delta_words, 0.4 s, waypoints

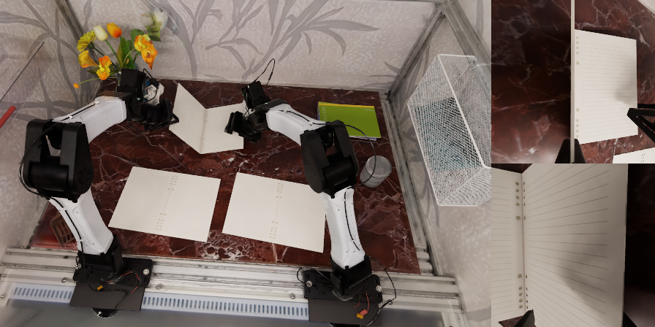R -19 802 622, -48 81 33, 86 51 -2, 64. L -209 742 624, 49 75 43, 83 -56 2, 2. Camera 860, 2 85 53, 100 -2 0

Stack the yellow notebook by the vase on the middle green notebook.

R left 22 up 39 near 5 tipleft 4 close 1 L right 1 down 4 near 8 tipaway 3 close 2
